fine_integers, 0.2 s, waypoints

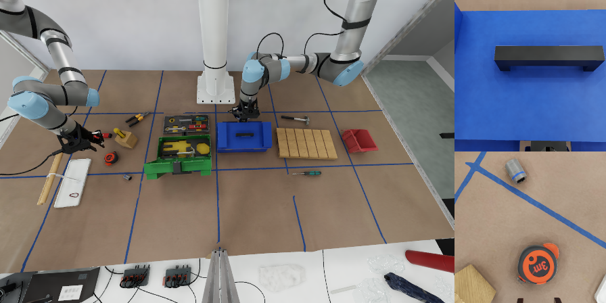R 491 -584 107, 0 0 -100, 51 -86 0, 34. L 358 147 133, -1 1 -100, -1 -100 -1, 31. Camera 856 -3 807, -42 7 -91, 6 100 5
49110,-58408,10705,30263,8350,-62,3409,35775,14739,13310,-31343,85,105,3150

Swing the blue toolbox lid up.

49111,-58410,10704,30265,8343,-69,3373,39440,14719,17388,-31349,86,52,26
